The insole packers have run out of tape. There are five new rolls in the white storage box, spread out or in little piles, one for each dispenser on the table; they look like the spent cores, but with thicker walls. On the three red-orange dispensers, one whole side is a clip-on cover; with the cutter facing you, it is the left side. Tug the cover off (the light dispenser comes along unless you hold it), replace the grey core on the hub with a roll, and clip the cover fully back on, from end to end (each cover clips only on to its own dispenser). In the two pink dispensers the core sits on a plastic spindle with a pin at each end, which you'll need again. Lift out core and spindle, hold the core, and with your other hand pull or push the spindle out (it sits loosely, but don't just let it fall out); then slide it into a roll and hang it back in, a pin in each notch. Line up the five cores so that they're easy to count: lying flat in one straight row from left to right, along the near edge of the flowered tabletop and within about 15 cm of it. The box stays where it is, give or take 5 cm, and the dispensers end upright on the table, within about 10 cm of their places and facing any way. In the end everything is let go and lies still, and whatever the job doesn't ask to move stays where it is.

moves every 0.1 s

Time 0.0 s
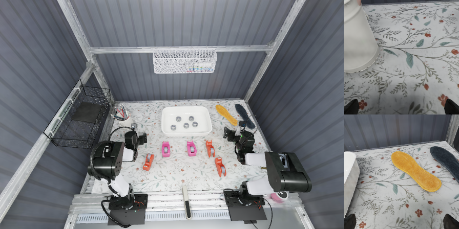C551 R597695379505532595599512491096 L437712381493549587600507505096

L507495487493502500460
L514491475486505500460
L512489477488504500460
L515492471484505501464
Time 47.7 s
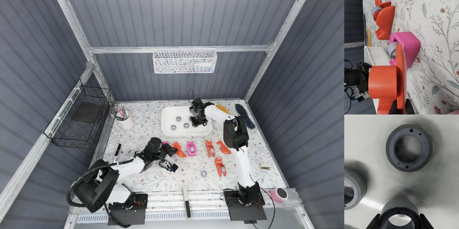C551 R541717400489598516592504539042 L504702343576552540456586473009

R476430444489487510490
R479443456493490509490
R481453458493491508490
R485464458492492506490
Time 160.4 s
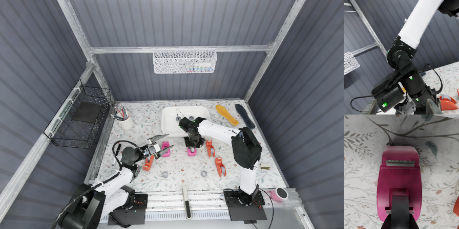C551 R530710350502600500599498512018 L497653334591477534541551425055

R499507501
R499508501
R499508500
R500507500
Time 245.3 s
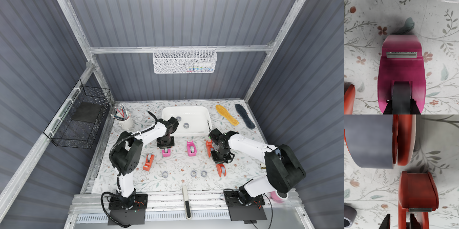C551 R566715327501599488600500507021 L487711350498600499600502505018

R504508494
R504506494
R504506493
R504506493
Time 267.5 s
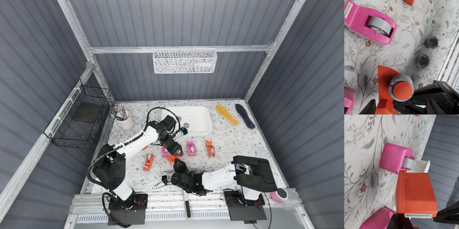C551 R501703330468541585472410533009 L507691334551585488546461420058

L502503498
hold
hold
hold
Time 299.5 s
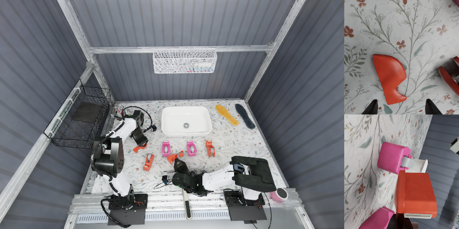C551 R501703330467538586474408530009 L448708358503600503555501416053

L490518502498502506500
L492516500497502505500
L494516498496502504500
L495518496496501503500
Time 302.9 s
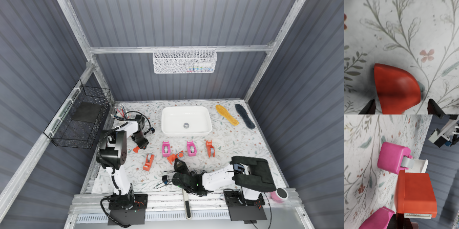C551 R501703330467538586474408530009 L445721360498600500567501426058

L498503500
L498504500
L498506500
L498506500
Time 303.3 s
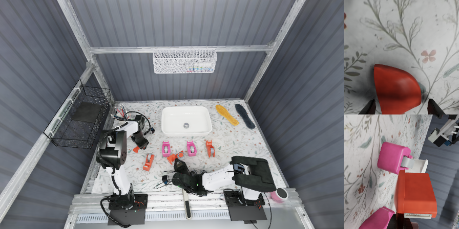C551 R501703330467538586474408530009 L445722360498600500568502427059

L498506501
L498505500
L499504500
L499503500
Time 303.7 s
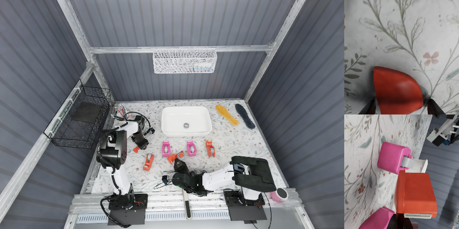C551 R501703330467538586474408530009 L445723360498600501568502427059

L499502500
L499502500
L499502499
L499502499
hold
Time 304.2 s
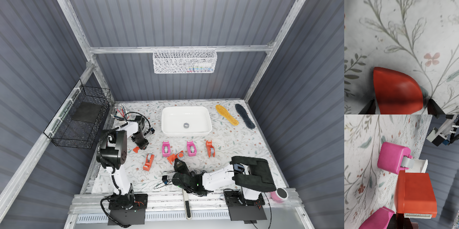C551 R501703330467538586474408530009 L445723360498600501569502427059

hold
L499501500500500500460
L499501499500500500460
L501501497499500499460
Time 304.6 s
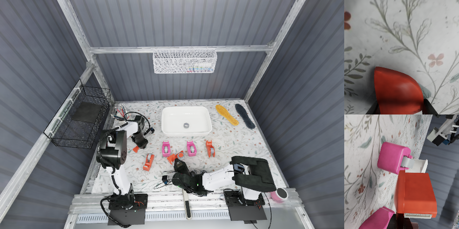C551 R501703330467538586474408530009 L444723361498600502569503428047

L501501497499500499460
L501501497499500499460
L501501497
L501501497
L501495497
L502489497
L503483497
L503478497499501499490
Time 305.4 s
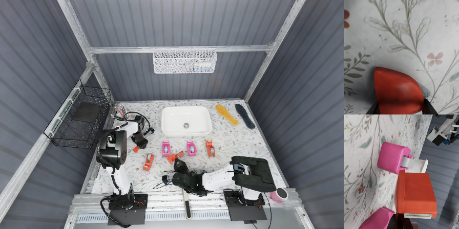C551 R501703330467538586474408530009 L444723360498600500570502428047

L512457494499503496490
L522438494500505493490
L535425492500507490490
L545424486499508488490
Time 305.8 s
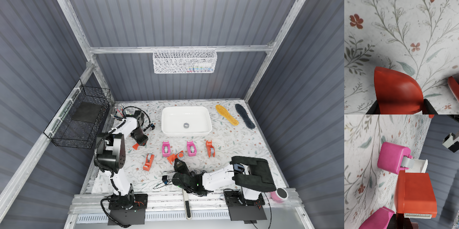C551 R501703330467538586474408530009 L449708360502600501567500426047

L553434475495508488490
L556443467492507488490
L553452467491505489490
L549458470493504490490
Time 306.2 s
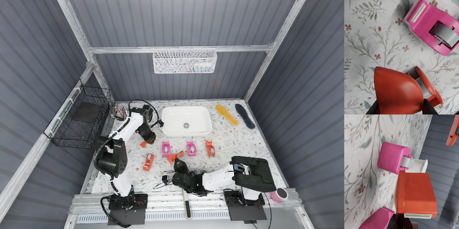C551 R501703330467538586474408530009 L465695354510599495561490421047

L545461473494503491490
L531470480496502493490
L532472481496502493490
L535475479495502493490
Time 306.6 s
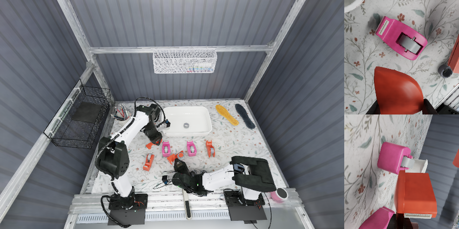C551 R501703330467538586474408530009 L474689350514599490558484420047

L543473478495503492490
L536478482496503493490
L536487481495503493490
L537495479493503494490
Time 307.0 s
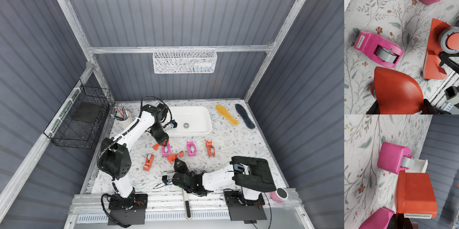C551 R501703330467538586474408530009 L485685344518597486554478419047

L540497479493503494490
L541501480493504493490
L536502484495502492490
L531503489497502492490
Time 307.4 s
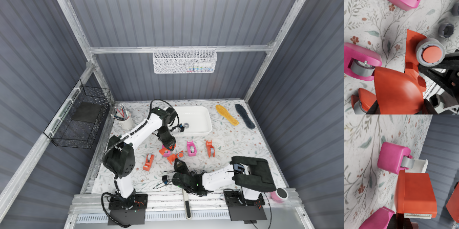C551 R501703330467538586474408530009 L494688339521596480551472419047

L527504490497502493490
L523505490496502495490
L518506491497502496490
L514505492498501496490
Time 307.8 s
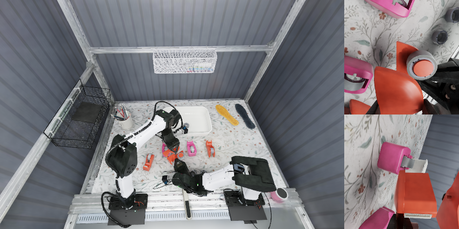C551 R501703330467538586474408530009 L499691337522595477550469419047

L512504492498501496490
L511502493499501496490
L512502493499502496490
L511503493499502496490
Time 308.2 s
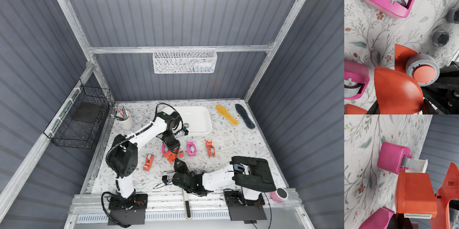C551 R501703330467538586474408530009 L500694337523595477550468419047

L510500494499502496490
L509498494499502496490
L509496495499502497490
L508496494499502497490
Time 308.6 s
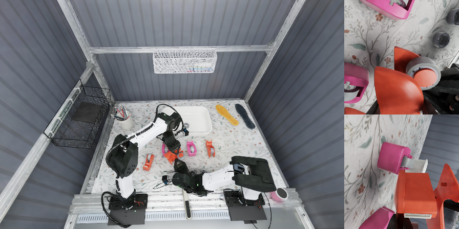C551 R501703330467538586474408530009 L501695336523594477550468419047

L507495494499502497490
L507495494499502497490
L506495495499502497490
L504496497
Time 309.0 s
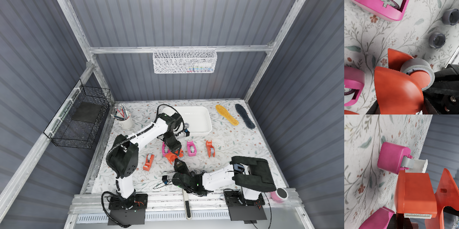C551 R501703330467538586474408530009 L502694335525594476548466419047

L502496499
L501497500
L500497500
L500497501
L500498501
L500498501
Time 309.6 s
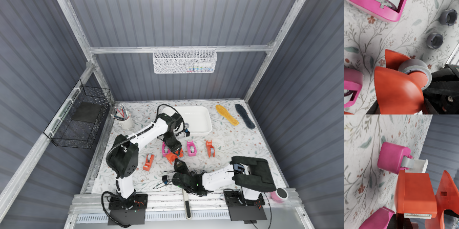C551 R501703330467538586474408530009 L503694335525593475548466419047

L500498501
L500498501
L500498501
hold
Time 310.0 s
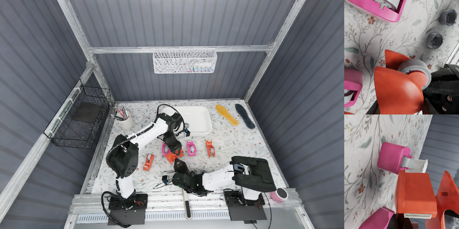C551 R501703330467538586474408530009 L503694335526593475547466419047

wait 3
L500500500
L500502499501499500490
L501503499
L501505499502499501490
L501506498
L500507497
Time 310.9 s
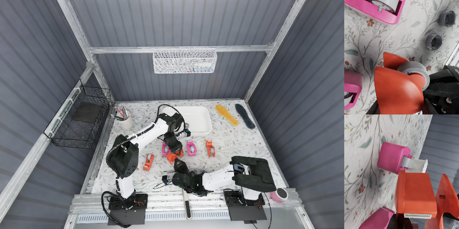C551 R501703330467538586474408530009 L504694335526594476547466418047

L499508498
L499507499
L499507499
L499507499
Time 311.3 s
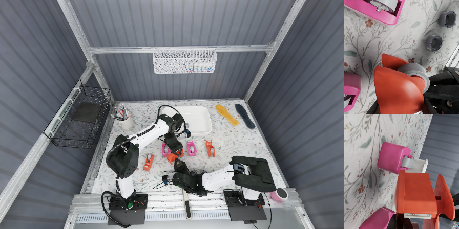C551 R501703330467538586474408530009 L504695334526594476547466418047

L498508499
L498508499
L498507499
L498506499
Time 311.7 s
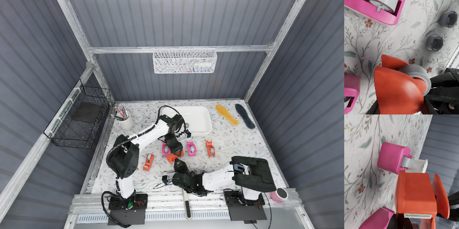C551 R501703330467538586474408530009 L504696334526594476547466418047

L498505499
L498505499
L498504499
L498504499
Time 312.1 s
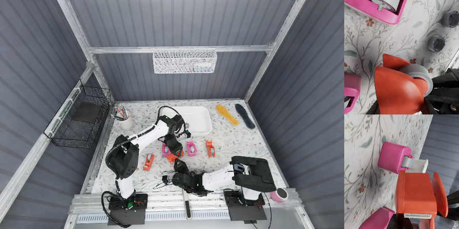C551 R502703330467538586473409530009 L504696334526594477548467419047

L499503500
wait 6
R498496501 L500504500
R497493501 L501507499
R496490501 L502510499
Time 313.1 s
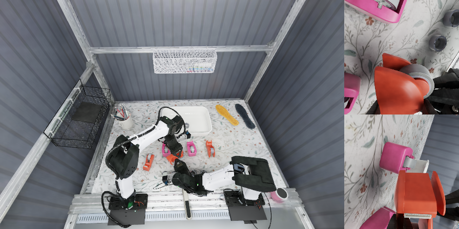C551 R502704330467539586472409531009 L504698334525594477548467419047

R495486502 L502510499
R494484503 L501508500
R493483503501501503492 L500506500
R492481503502501504492 L499504500
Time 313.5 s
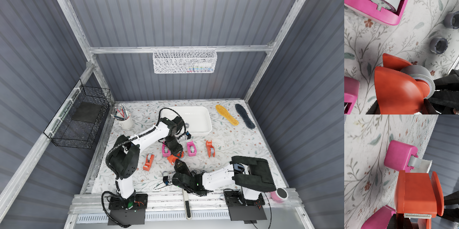C551 R502705330469541586469410532009 L505699334526594478548467419047

R491481502502501505492 L499504500
R491481502502500505492 L499504500
R492483502502501505492 L498501500
R493486501502501505492 L497498501
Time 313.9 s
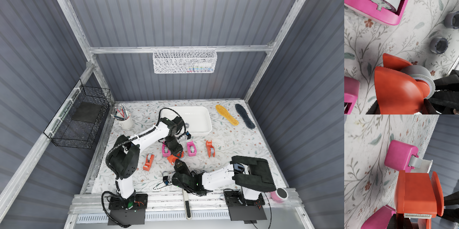C551 R502705330469542586469411532009 L505699334526594478548468418047

R494490500502501506492 L496495502
R495492501502501506492 L496493502
R496492501502501505492 L496493502
R496492501502501505492 L497494501
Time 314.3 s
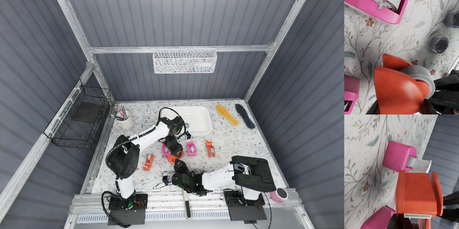C551 R502704330468541586470410532009 L504699334525594478548468418047

R497493501502501504492 L498494501
R498494501502501504492 L499495501
R498494501502501503492 L499495501
R498494501502501503492 L499495501
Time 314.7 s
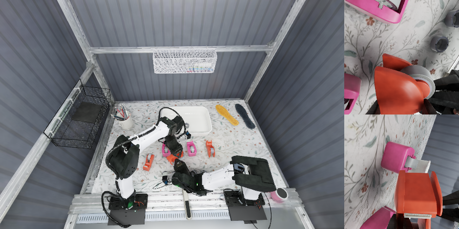C551 R502704330468540586471410532009 L504698334525594478548468418047

R499495501502501503492 L500496500
R499497500 L500498500
hold
hold
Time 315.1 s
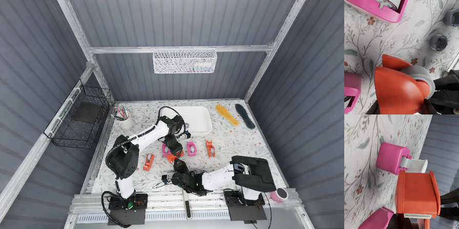C551 R501702331468538586474409531009 L503697334524594478548468418047

hold
hold
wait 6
L501501500500500500514
L501501500500500500514
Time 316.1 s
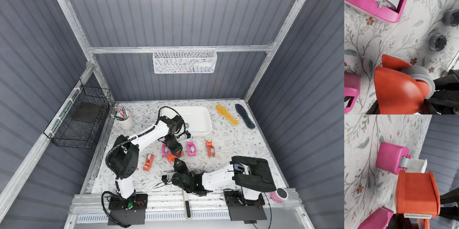C551 R501702330468537587475408530009 L504697334525594477548468418052

L500501500500500500513
R502505500499499497492
R502505500499499497492
R502505500499499497492
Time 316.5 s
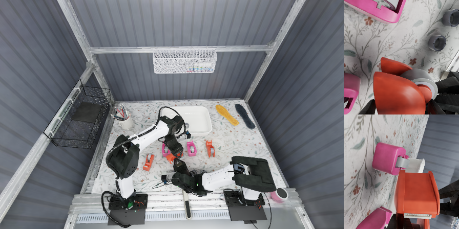C551 R501701330467536587475408529009 L504697334525594477548467419059

R502505500499499497492 L498496502
R502505500 L497491503
R502505500 L496487504
R502505500 L495483505
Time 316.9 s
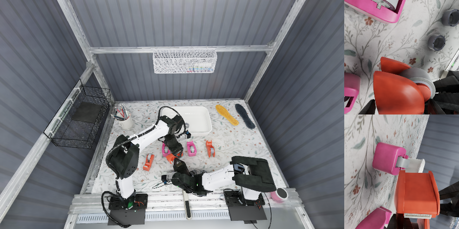C551 R501701330467536587475408529009 L504696334525594477547467418059

R514503493492505499492 L494481506
R526500486486510500492 L493481505
R536496480481515501492 L493485502
R539489477479518503492 L494490501
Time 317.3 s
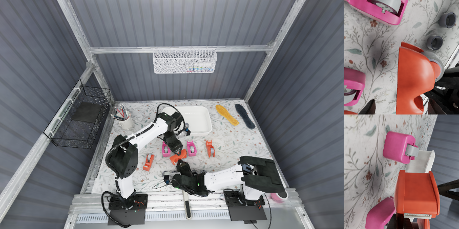C551 R507700327474546585478411541009 L503692336526594477547467418059

R544493476477519502492 L495493500
R552499476476520500492 L496493500
R557502476476520498492 L497493501
R558500476476521498492 L497493502
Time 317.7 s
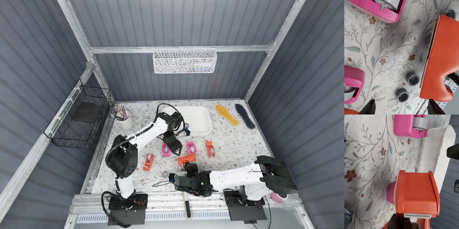C551 R518698322486562577491421561009 L502692335525594476547467418059

R557497476476521499492 L498494502
R557495476475521499492 L498497501
R558495477475521499492 L498499500
R558494479475521499492
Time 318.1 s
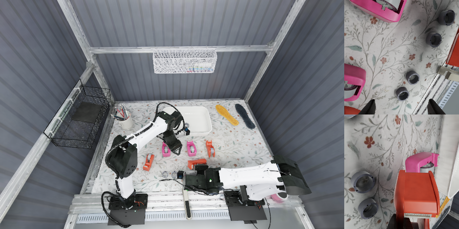C551 R532697316496577564507437577009 L502691336525594477548467418059

R545496484482516497492
R545497484482515497492
R547498483481515497492
R540497486484512497492
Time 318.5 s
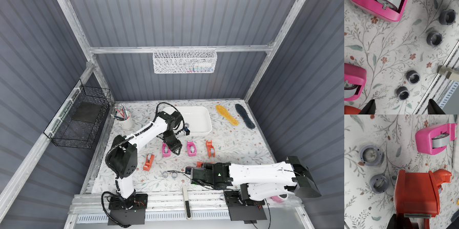C551 R542695313502586551521450584009 L502691336524594477548467418059

R546497486482513497492
R551501484480514496492
R544503485483511495492
R548505487481512495492
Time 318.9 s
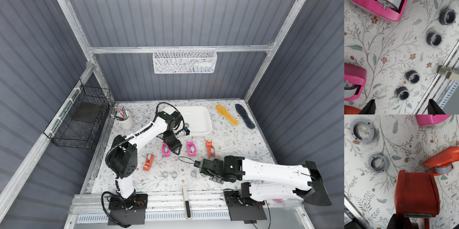C551 R553694313505592538534462586009 L502691336524594477548468418059

R549508488478512495492
R553512494475515496492
R551514496474513497492
R534520499473511499492
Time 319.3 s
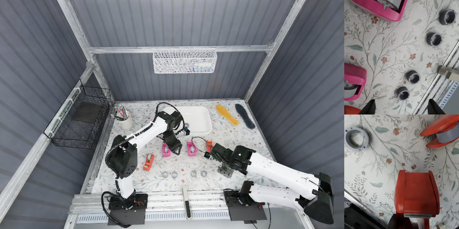C551 R568696316511597520554477581009 L502691336524594477548468418059

R518524503472509501492
R497528506473506502492
R482525509478505504492
R474518511484504507492
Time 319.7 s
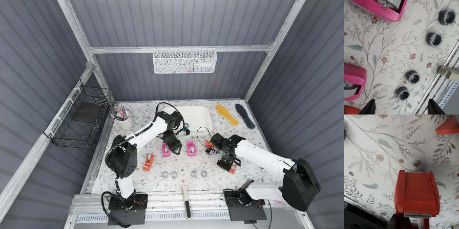C551 R570707320515599495563495578009 L502691336525594477548468418059

R477508510490505507492
R485508503493504506492
R492510497493502504492
R496508493493502502492
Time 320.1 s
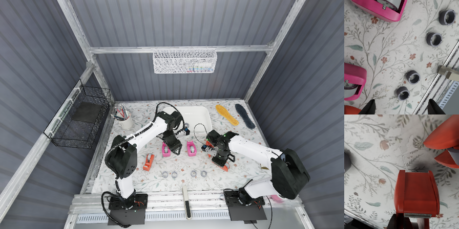C551 R565710325509599493565500576009 L502691336525594477548468418059

R499511490493501501492
R501511487493501500492
R502512486493501500492
R502511486492501500492
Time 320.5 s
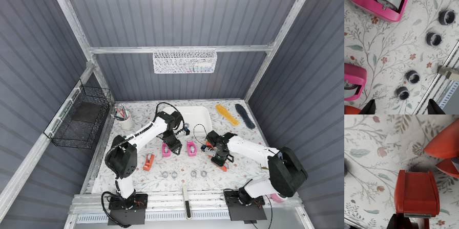C551 R565713326508599493565500576009 L502691336525594477548468418059

R502508486492501500492
R502508486492501500492
R503509486492501499492
R503509485492501499492
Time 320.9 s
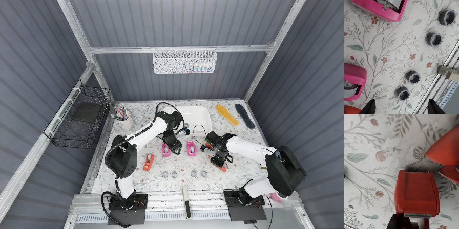C551 R564715326508599493565500576009 L502691336525594477548468418059

R503507485492501499492
R503504485493501499492
R503502485493501499492
R504502485492501499492
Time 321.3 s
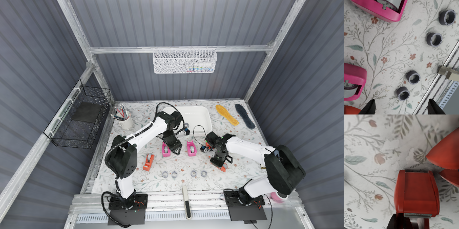C551 R564716326508599493565500576009 L502691336525594477548468418059

R505502485492501499492
R505502485492501499492
R504501485492501499492
R504501487494501499492
